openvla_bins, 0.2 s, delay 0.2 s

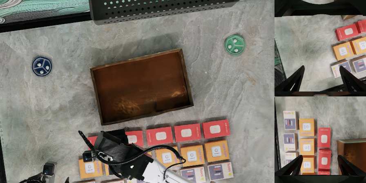R -87 198 1147, -36 10 93, -14 -99 5, 90. L -279 291 1145, 9 -42 90, 98 17 -2, 90. Camera 1273, 0 -4 -100

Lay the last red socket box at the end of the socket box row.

done
